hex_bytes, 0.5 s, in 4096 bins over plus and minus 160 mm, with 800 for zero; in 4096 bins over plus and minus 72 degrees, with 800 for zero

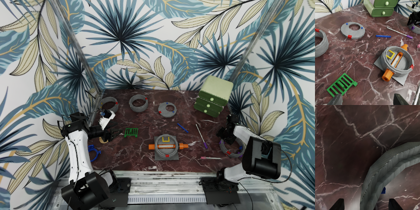R 474 855 377, 18 96 20, 75 0 -66, 51. L -202 635 336, 73 50 46, 61 -18 -77, 59. Camera 890, 1 79 61, 100 -2 0

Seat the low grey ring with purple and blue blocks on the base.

80C7FC7F9803805800768800800800800800800534
